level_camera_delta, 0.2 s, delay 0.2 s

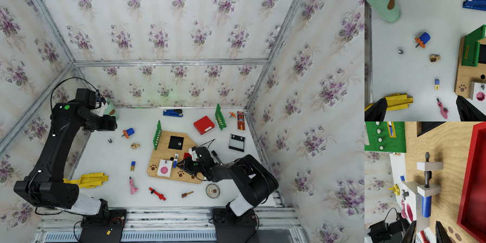R -13 827 370, -80 54 26, 54 84 -8, 23. L -359 585 459, 0 89 45, 100 0 1, 88. Camera 887, 0 77 64, 100 0 0

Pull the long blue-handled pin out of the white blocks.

R486510507500500500499 L500500500500500500500
